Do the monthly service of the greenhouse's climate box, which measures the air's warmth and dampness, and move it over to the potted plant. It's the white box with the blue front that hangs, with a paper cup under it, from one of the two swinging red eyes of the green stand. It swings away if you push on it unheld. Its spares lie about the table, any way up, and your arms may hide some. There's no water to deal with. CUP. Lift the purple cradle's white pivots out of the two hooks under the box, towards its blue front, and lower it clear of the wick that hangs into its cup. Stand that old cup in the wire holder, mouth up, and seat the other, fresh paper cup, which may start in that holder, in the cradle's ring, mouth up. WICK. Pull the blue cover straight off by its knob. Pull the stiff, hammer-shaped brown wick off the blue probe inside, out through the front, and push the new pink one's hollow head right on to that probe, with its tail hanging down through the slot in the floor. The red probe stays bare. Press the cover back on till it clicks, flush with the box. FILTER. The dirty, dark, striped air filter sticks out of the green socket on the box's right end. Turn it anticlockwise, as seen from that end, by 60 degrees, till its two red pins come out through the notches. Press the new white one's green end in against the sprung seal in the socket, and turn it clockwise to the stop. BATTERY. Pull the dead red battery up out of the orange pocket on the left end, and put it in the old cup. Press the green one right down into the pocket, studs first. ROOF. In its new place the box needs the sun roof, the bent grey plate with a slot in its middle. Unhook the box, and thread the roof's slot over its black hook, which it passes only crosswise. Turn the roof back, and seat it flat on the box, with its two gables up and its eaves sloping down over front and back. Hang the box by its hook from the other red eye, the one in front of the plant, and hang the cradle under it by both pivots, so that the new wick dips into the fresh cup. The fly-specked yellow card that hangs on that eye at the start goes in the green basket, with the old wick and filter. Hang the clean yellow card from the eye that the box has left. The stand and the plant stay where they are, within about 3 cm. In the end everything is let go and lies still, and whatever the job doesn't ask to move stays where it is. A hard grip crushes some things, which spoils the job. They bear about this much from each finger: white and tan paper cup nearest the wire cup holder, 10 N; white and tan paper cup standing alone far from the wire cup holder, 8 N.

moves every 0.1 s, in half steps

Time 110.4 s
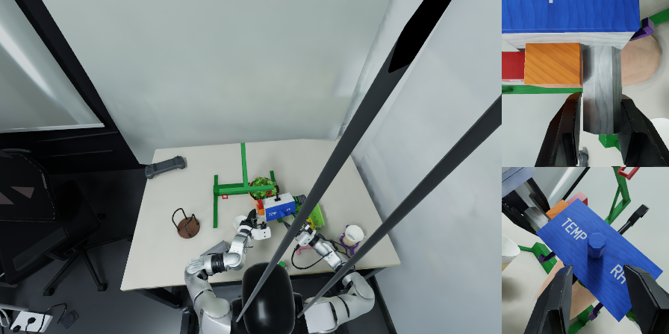C552 R531709349424481562556431547040e584709280 L506716356530532590513592463024e451710298

R494482500506498503500
R494482500506498503500
R494484500
R494488500
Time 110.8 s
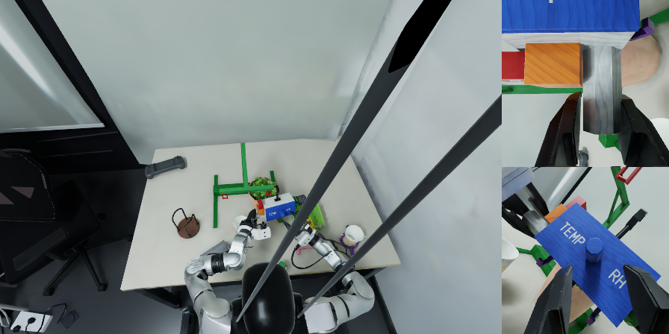C552 R530708349424479561556431546040e583709281 L506716356530532590513592463024e451710298

R497492500
R499496501
hold
hold
